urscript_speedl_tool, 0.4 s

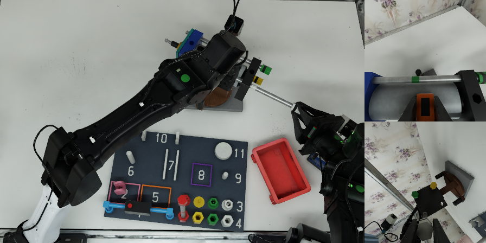R 274 805 322, -39 34 86, -26 85 -46, 18. L 106 785 441, 36 68 64, 87 -1 -49, 20. Camera 990, 1 94 34, 100 -1 0

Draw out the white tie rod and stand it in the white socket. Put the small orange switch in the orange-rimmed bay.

speedl(in_tool([0.008, 0.002, -0.009, 0.17, 0.00, -0.18]), a=5) # right
rq_move(254) # right
speedl(in_tool([0.000, 0.000, 0.000, 0.00, 0.00, 0.00]), a=5) # left
rq_move(255) # left
